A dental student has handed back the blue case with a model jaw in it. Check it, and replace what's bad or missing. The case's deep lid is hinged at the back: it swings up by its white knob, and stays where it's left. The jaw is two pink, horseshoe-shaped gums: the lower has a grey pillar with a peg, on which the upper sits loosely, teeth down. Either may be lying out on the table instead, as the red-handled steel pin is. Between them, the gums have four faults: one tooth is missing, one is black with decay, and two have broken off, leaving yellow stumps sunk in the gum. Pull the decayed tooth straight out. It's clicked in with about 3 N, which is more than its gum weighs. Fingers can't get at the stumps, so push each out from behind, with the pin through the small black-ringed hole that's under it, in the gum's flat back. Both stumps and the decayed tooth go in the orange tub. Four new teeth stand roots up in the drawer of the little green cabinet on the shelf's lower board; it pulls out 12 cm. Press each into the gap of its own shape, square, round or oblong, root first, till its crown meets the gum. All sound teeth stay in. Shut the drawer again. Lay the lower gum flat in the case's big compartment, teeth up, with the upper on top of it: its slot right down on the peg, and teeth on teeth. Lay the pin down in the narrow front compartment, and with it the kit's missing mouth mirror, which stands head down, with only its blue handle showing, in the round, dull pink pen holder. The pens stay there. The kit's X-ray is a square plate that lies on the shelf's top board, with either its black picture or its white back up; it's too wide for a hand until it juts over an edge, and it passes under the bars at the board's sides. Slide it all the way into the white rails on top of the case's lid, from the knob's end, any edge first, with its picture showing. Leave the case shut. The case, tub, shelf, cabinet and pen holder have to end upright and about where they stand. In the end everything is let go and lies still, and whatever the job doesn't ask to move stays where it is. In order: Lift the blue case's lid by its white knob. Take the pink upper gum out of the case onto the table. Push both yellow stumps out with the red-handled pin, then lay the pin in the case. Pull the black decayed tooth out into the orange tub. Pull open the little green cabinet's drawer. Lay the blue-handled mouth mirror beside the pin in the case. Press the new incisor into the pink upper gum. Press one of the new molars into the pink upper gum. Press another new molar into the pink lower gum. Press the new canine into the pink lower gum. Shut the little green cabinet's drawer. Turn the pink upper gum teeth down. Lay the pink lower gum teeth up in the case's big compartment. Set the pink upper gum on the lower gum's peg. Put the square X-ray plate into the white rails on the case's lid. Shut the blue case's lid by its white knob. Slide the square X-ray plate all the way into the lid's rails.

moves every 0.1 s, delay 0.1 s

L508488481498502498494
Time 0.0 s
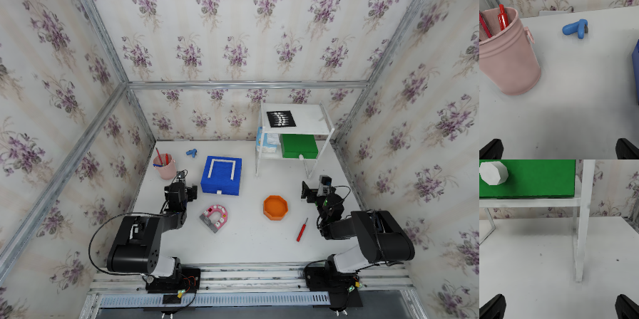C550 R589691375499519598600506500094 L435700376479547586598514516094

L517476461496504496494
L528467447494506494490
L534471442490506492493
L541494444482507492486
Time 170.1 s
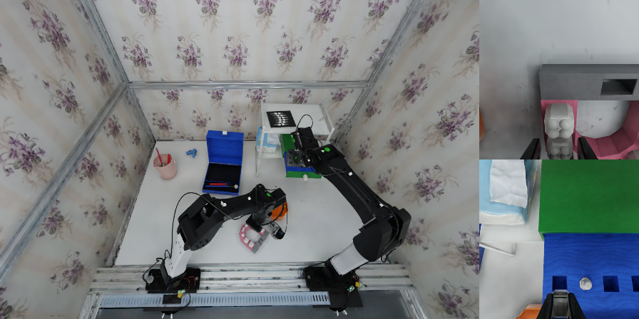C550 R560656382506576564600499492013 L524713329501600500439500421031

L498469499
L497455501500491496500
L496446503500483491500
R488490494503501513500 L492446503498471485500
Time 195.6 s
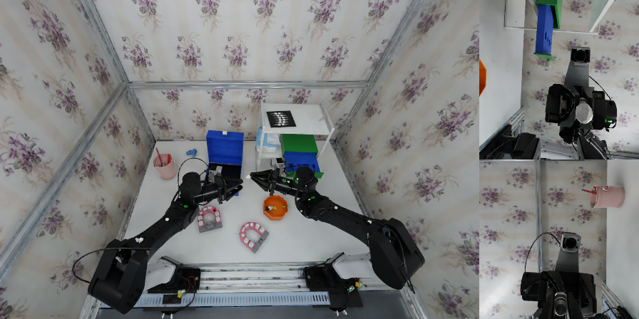C550 R514649355406504535503600495010 L507655351594507534504401511031

L500482505508499497500
L500484505507499497500
L500487504506499498500
L499493503504499499500
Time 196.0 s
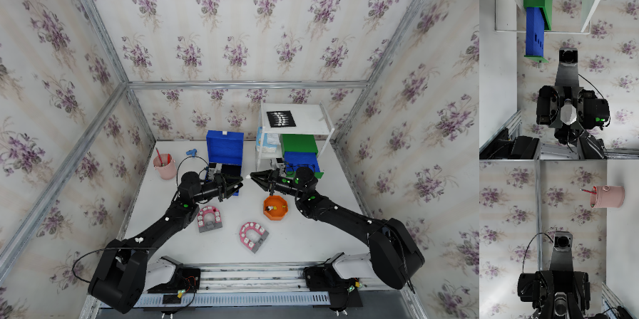C550 R514649355406504535503600495010 L507651352594504535502400506031

L499497502
hold
hold
hold
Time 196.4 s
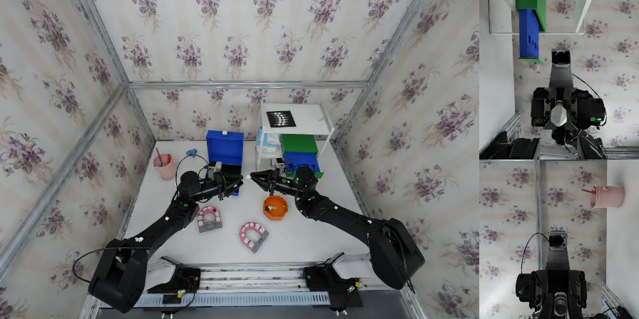C550 R514649355406505535503600495010 L507650352593502536501400504031

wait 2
L505501502
L510501504
L513501505
L511500503
L509499501
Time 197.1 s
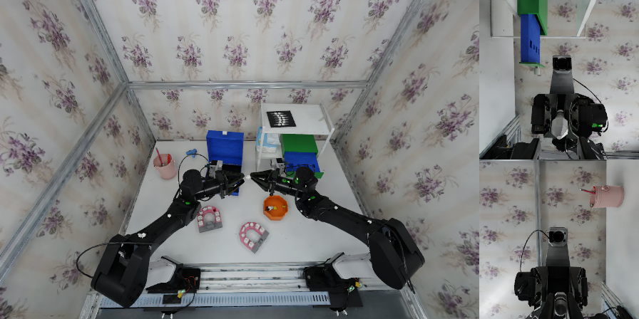C550 R514649355406505535503600495010 L509651355593503536502400505031

L509498501
L510499501501501499500
L510499501
L509499501
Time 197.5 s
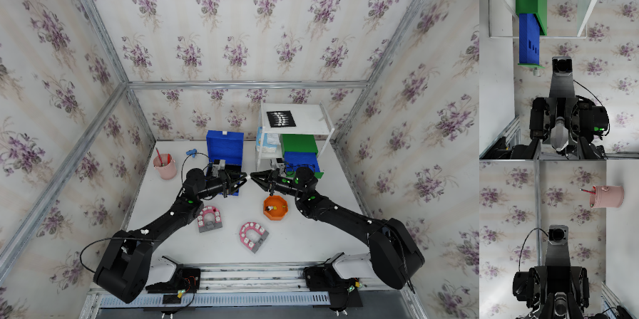C550 R514649355406505535503600495010 L511651356593503536502400505031

L507498499
L505497498
L504498498
L503499498
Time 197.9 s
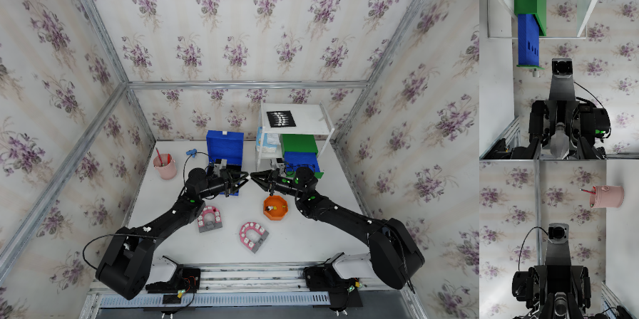C550 R514649355406505535503600495010 L512650356593503537501400504031

L503499498
L503500497
L503500497
L502500498
L501501499500500500495
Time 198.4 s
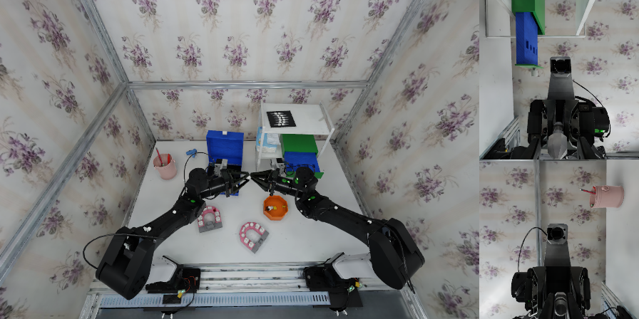C550 R514649355406505535503600495010 L513650356593502536501400504030

L500501500499500500495
L500501500499500500491
L500501500499500500491
L500501500500500500491
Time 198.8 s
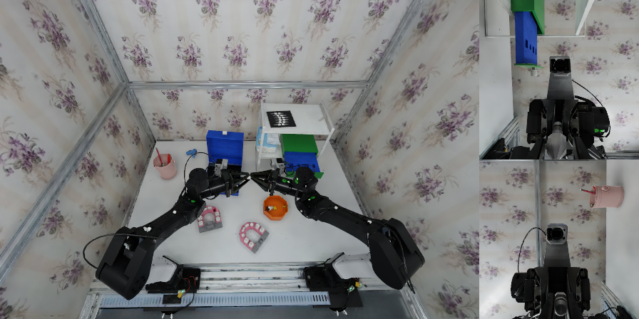C550 R514649355406505535503600495010 L513650356593502536501400504020

L500501500500500500491
L500501500500500500492
L499500500500500500493
L499500500500500500495
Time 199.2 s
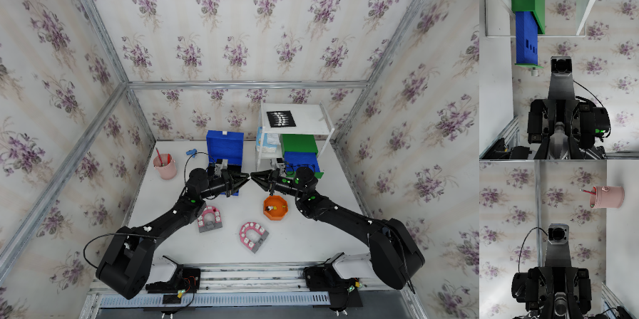C550 R514649355407504535503600495010 L513650356593502536501400504014

L500500500500500500495
L500500500500500500506
hold
hold
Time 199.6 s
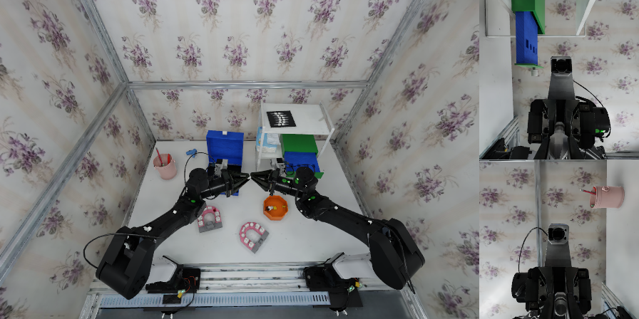C550 R514649355407504535503600495010 L513650356593502536501400504014

hold
R500500500500500500521
R500500500500500500521
R500500500500500500512
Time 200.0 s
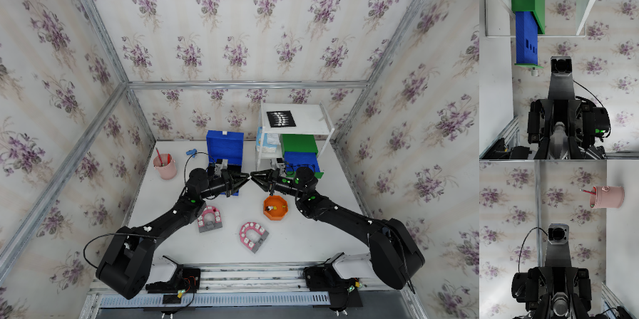C550 R514649355407504535503600495030 L513650356593502536501400504015

hold
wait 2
R516499494501501500500
R531498487501502499500
R548491477507509494500 L491503497498498501500
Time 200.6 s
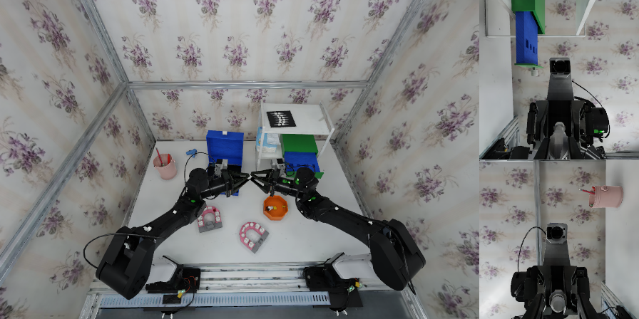C550 R518650354407505537504600494030 L513650356593502536501400504015

R556481471514515489500 L482506494496497502500
R558484471518521481500 L476517492487492508500
R560496478518526475500 L471529493478487514500
R559516491514529468505 L471541494471485520500
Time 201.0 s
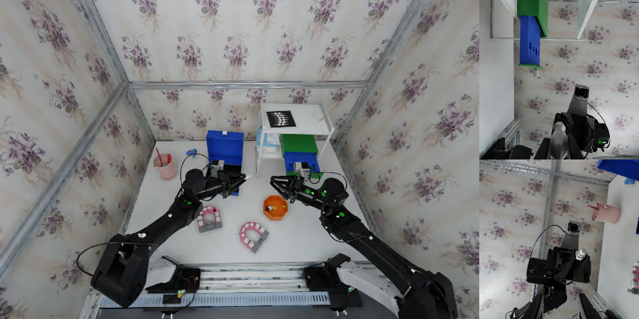C550 R538637341417503555516597519031 L507652354590511542506401514015

R559528500510531464505 L470551497467483524500
R556532507509531460505 L468553498467483528500
R554528509510530458500 L467554495467484530500
R551527514510528456500 L465553492468486531500
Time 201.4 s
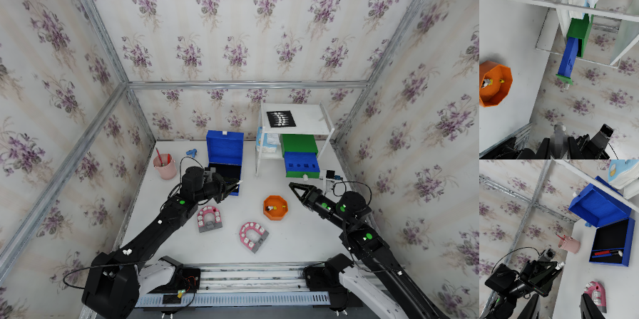C550 R551643340437517576549585521036 L500661355579539548520410539015

R549526517510527455500 L464554490468487532500
R545528523509524454500 L463557488468489534500
R542529527509523453500 L463555485468491535500
R537533532506521454505 L463551482470493535500
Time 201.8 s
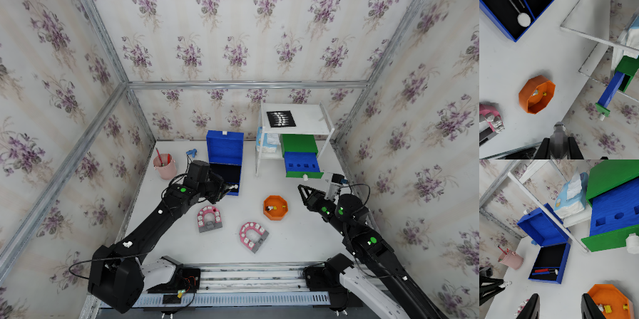C550 R564655347470532590586549511037 L491675356554574540538436567015

R532537534504520455505 L462547480471495535500
R526532536504517460500 L462544478471497535500
R522525537505515464500 L463540478472499535500
R516509527507511477500 L464536477474501533500
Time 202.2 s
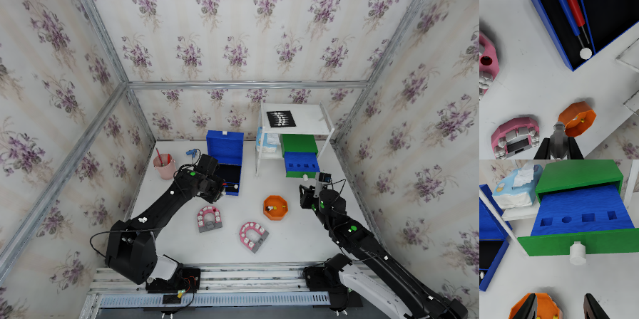C550 R570670356496542591599513498041 L485685356530592524548464580015

R510494516508507488500 L465532476475502531500
R506485507508504496500 L469529476479502525500
R503483505507503499500 L473528478482503521500
R502489503505503500500 L479531479487502515500
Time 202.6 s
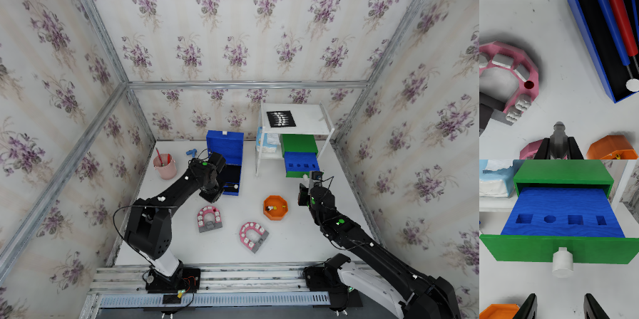C550 R572672360505539592600500494041 L478696354508599507554490583015

R501491502504502501500 L484534482490502511500
R501493502503502501500 L487527482492502508500
R501495501 L489518484493502506500
R500497500 L491509487494502505500
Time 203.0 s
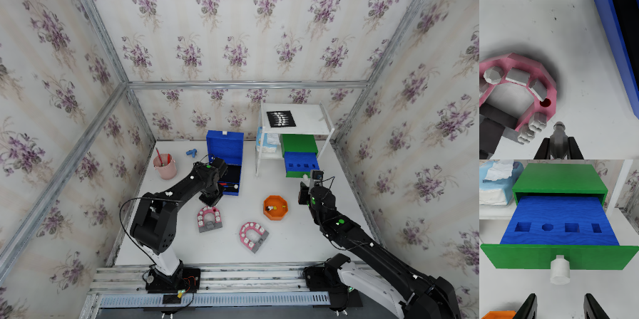C550 R572670360507536593600501492041 L477702353504600504555494583015

R499498500 L492506487494501505500
L491507485493501505500
L491507485493501505500
L491506485493501505500
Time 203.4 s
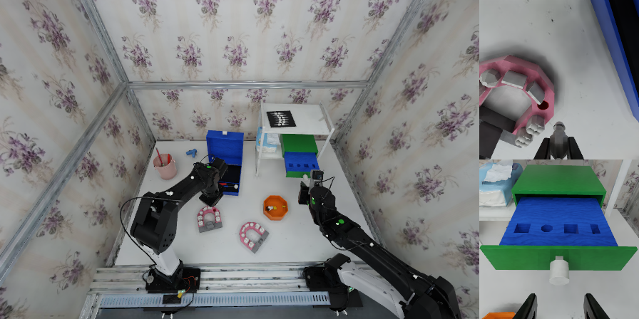C550 R572670360507536593600500492041 L476703352503600503556496583015

L492505487494501504500
L495503490496501502500
L497501494
L499500498
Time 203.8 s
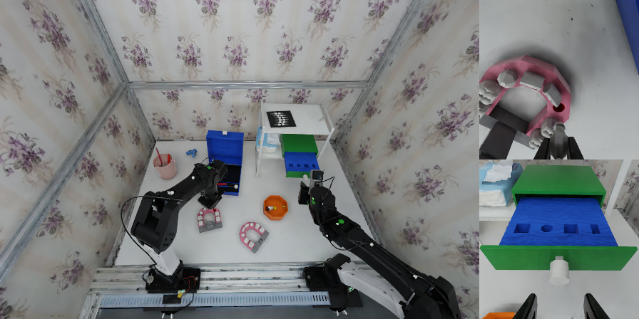C550 R572670360507536593600500492041 L474704349500600498557502582014

hold
L501499502
L501499502
L501499502
L501499502
L501499501
L502499501
L502499501
L501499501
R500505508 L502504503501500500504
R500507516 L503509504
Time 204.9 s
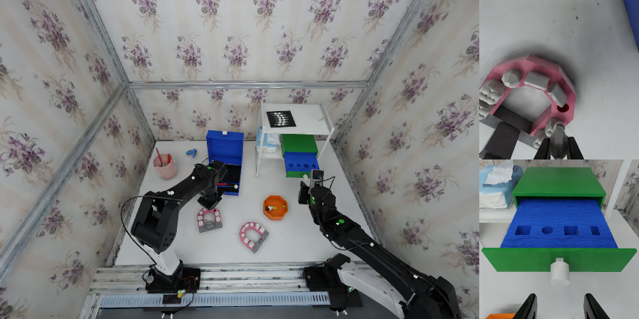C550 R572670361507537593600501492041 L475704350500600499557501582014

R500508521 L502513503
R500504521 L501517501
R498497517503498501500 L500514500
R498495515503497501500 L501509501
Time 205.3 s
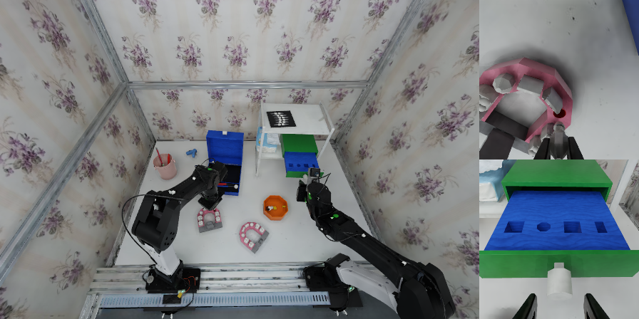C550 R572674366508539592600501491041 L475707350500600499557501582014

R498495510503497501500 L501505501
R499496507502498500500 L501505500
R498497504 L500505499
R499498503 L500505499
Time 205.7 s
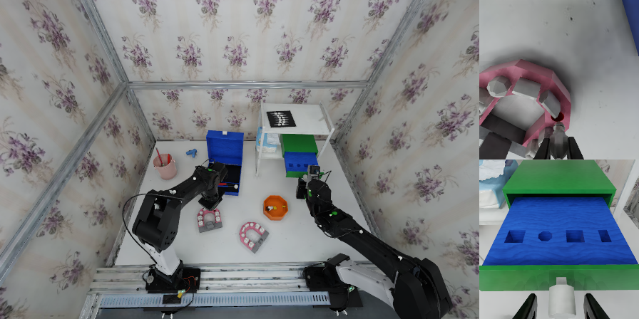C550 R572673368507538592600502492041 L475707350500600500557500582014

R499498503501498499494 L499504499
R499498502501498499494 L500502499
R500499502501499500488 L500501500
R500499501501499500488
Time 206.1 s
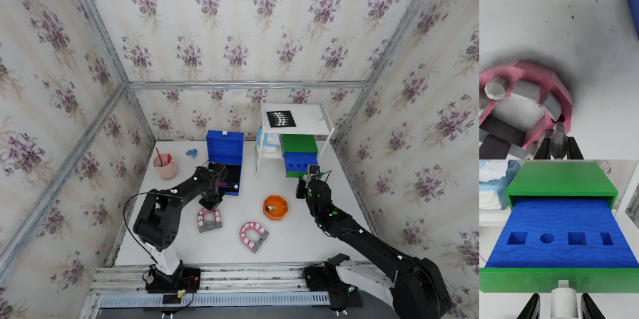C550 R572673368506537593600501493032 L475708350500600499557501582014

R501500501501500500488
R501501500500500500488
R500502500500500500488
R499502499500500500490
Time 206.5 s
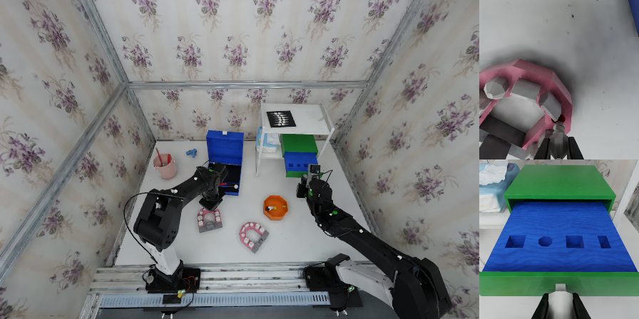C550 R572672368506536593600501493019 L475708350500600499557501582014

R499502499500500500494
R500502499500500500494
R501502512500500500494
R501502525500500500504
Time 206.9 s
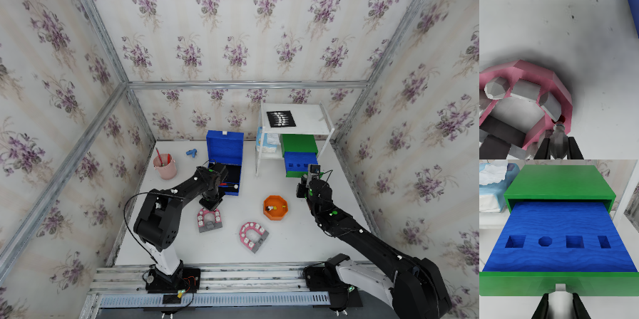C550 R572672369507536593600501492019 L475708350500600499557501582014

R500501535
R500501538
R500501537
R500501537
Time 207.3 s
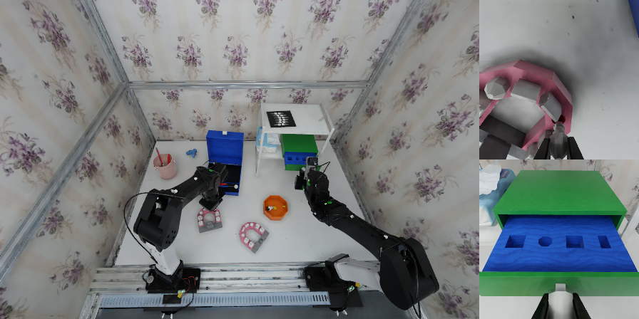C550 R573672383507536593600501492019 L475708350500600499557501582014

R500502537
R501502537
R501503529
R500503522
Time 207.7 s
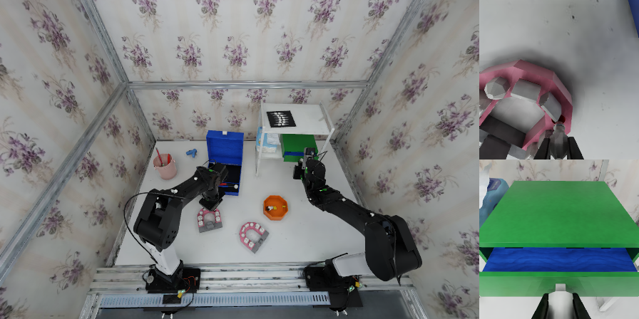C550 R573672393507535593600501492019 L475708350500600499557501582014

R500503515
R500503514
R500503509
R500503506
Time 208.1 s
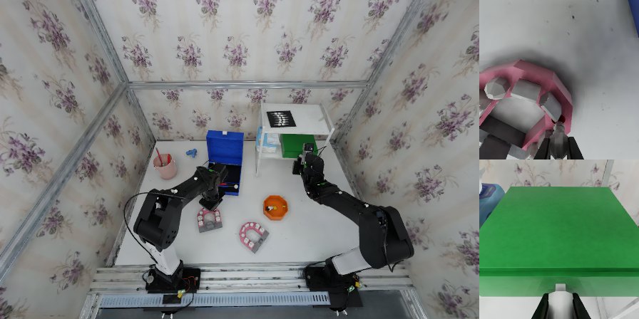C550 R573672397507535593600502492019 L475708350500600499557501582014

R500503504
R500503504
R500503504498499500523
R499503504498499500523
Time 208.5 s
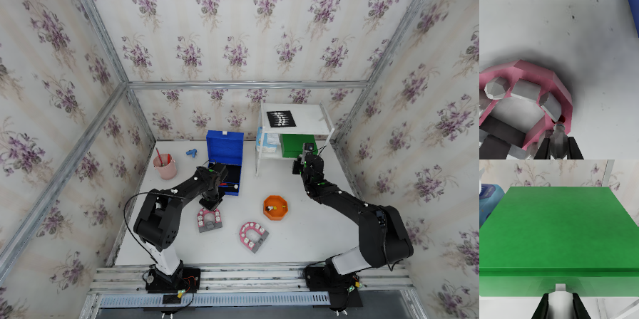C550 R573672397507535593600502492026 L475708350500600499557501582014

R500503502498499500514
hold
hold
hold
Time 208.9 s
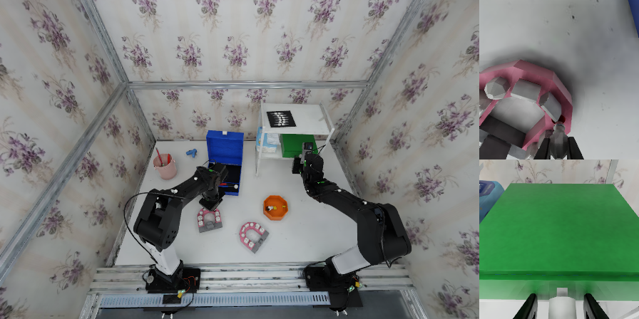C550 R573673398505537593600502493040 L475708350500600499557501582014

R500496491
R500493484
R500490480
R501492482
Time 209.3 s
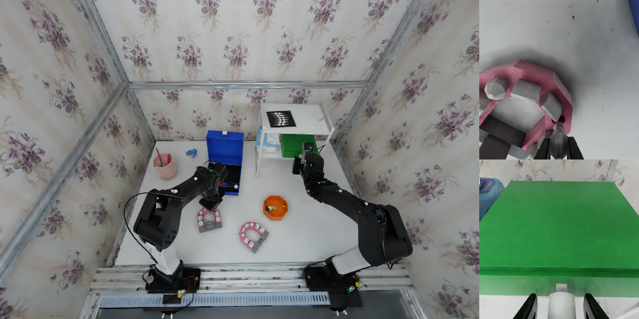C550 R574670396505536593600502494040 L475708350500600499557501582014

R500499482
R500505483
R500506482
R500502483
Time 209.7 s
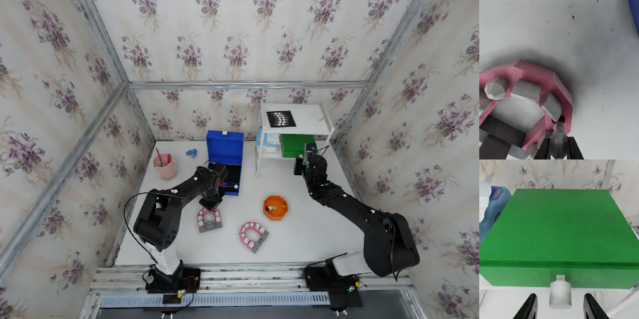C550 R573670393504537593600502495040 L475708350500600499557501582014

R501501484
R501502484
R502503485
R502504487
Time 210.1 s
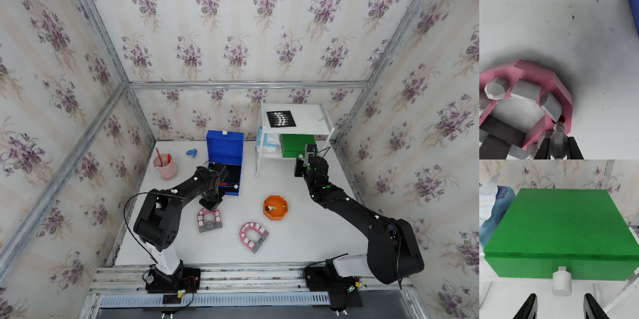C550 R573668390504536593600502495040 L475708350500600499557501582014

R502504490
R502506492
R502506493
R501505493
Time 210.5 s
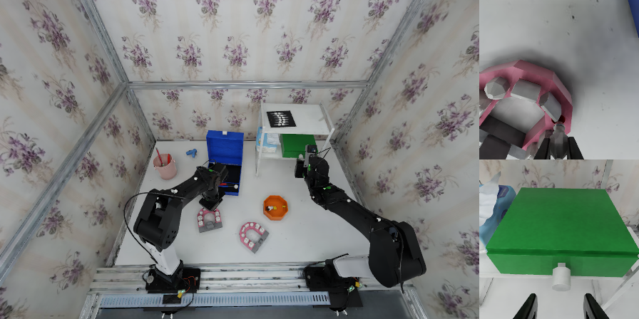C550 R573668389504536593600501495040 L475708350500600499557501582014

R501505493
R501504494
R502501497
R502500499
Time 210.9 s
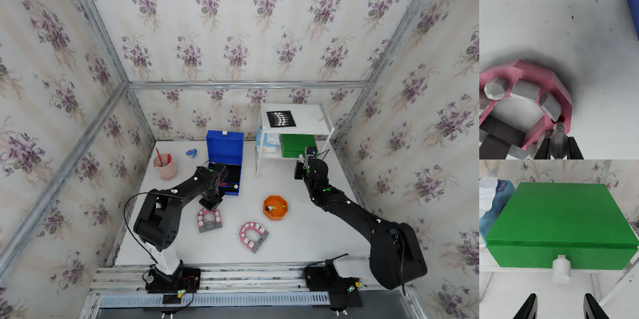C550 R573669388506537593600501493040 L475708350500600499557501582014

R501499500
R500500500
hold
L499501499
L499501498499501500500
L499503498498501501500
L499506498
L499507498
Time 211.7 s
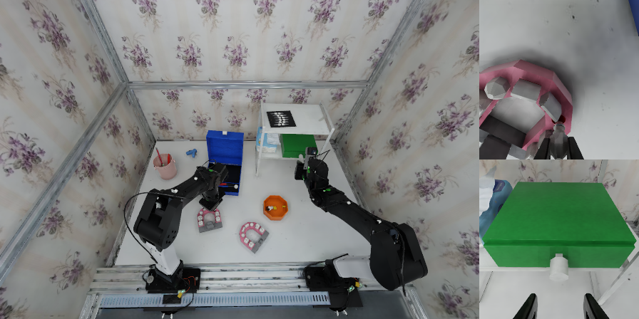C550 R573669388506537593600501493040 L475709350499600498557502582014

L500507499498500501500
L500508499500500500500
L500510499
L499511499502501499500
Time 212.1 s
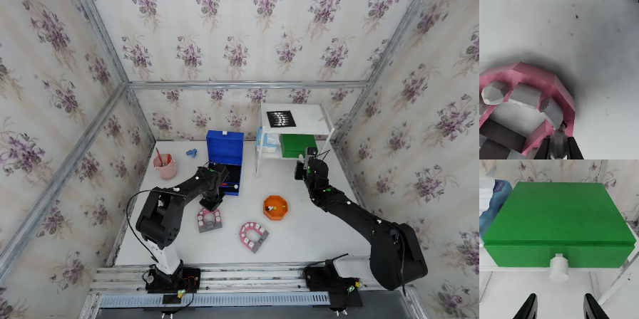C550 R573669388506537593600501493040 L475710350498600497557503582014

L499514498
L500515498
L500514498
L500512499
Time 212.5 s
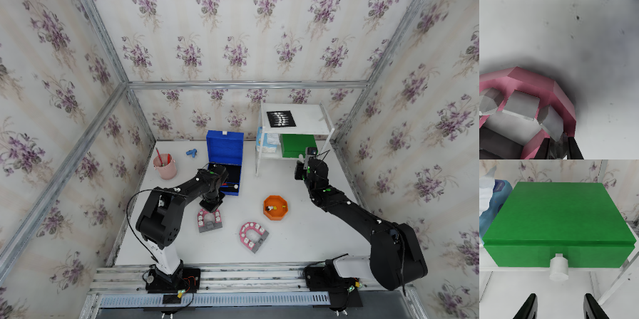C550 R573669388506537593600501493040 L475713350499600498557502582014

L500509499
L500508498
L500508498
L500508498
L500505498
L500501498
L499498497
L500494497
L500495498
L500495498
L500495499
L500495499
L500495498
L500495499
L500495499
L500495499
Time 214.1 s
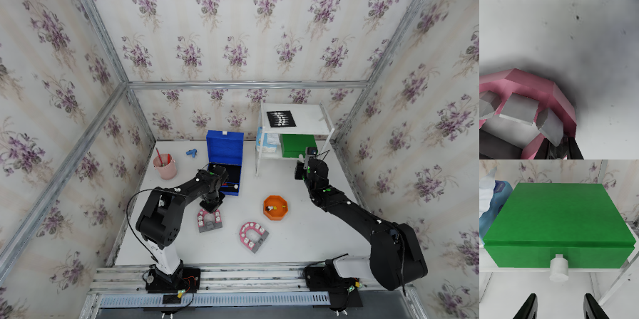C550 R573669388506537593600501493040 L475713350499600499557502582014

L500495499
L500495499
L501496500
L502496501
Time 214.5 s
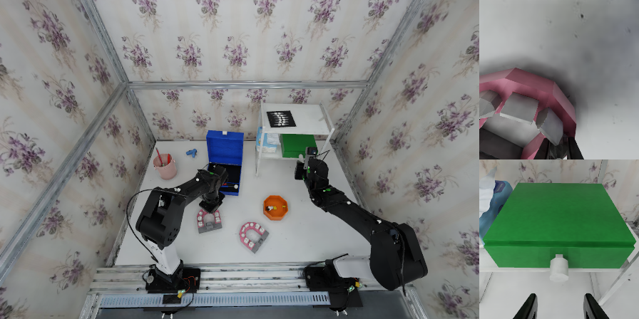C550 R573669388506537593600501493040 L474713349498600497558503582014

L502497502
L501498503
L501499503
L501500503
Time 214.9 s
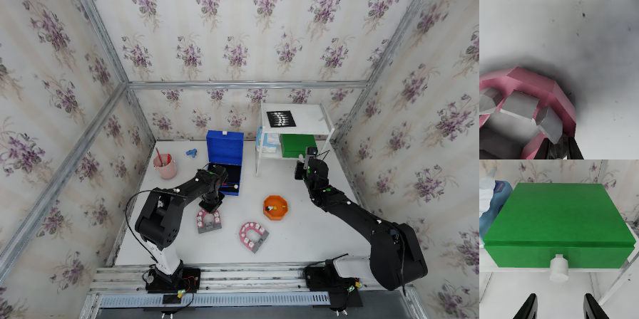C550 R573669388506537593600501493040 L475712349499600498558502582014

L502500503
L502500503
L502500503
L501500502
L501500502
L501500502
L501500502
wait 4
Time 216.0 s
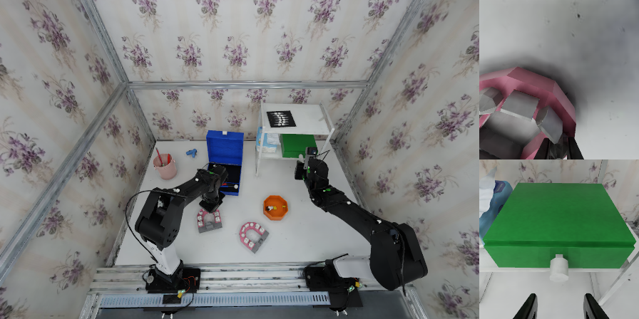C550 R573669388506537593600501493040 L475712350499600498558502582014

hold
R490507485493489490500 L500502500
R479515470487478481500 L500503500
R470522456482468473500 L500505500
R466528450478463469500 L499506499
R466536448477460467500 L499506498499500500514
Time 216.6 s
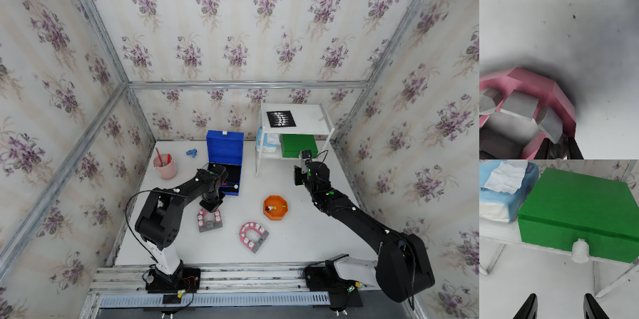C550 R565672376490549587595480522040 L475712351500600500558500582016

R467540446476458466500 L498506497499500500513
R468535446478456468500 L498506495498500500509
R468528445481454470500 L497507494
R468524445483452472500 L497507492497500501500
